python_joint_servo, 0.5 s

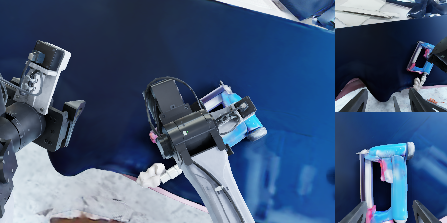R joints 53 124 129 -81 30 83, 346 84 196, 51 -14 -85, -51 -84 -17, 68. L joints 35 66 106 -87 25 24, 221 298 392, 74 0 -67, 1 -100 0, 59. Camera 39 19 1054, 33 17 -93, 46 -89 0
right.servo_j([0.919, 2.161, 2.257, -1.415, 0.531, 1.443])
right.gripper.move(0.068)
left.servo_j([0.606, 1.151, 1.857, -1.517, 0.444, 0.425])
left.gripper.move(0.059)

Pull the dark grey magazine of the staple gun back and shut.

right.servo_j([0.933, 2.210, 2.287, -1.498, 0.472, 1.461])
left.gripper.move(0.060)
